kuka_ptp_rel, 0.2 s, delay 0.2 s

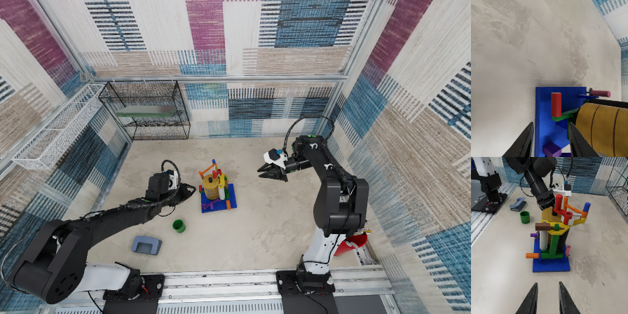R joints -3 108 92 -86 -68 -109, 334 -164 217, -5 93 -38, 100 7 6, 20. L joints -19 84 36 7 18 -46, 340 134 77, 57 -52 -64, 11 -73 68, 36. Camera -45 -60 794, 62 -1 -78, -3 -100 -1

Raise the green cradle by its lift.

R: PTP_REL {A1 -0.02, A2 -0.25, A3 -0.26, A4 0.32, A5 -0.03, A6 0.30}
R: GRIP(19.4)
L: PTP_REL {A1 0.15, A2 0.04, A3 -0.18, A4 0.32, A5 0.19, A6 -0.01}
L: GRIP(36.8)
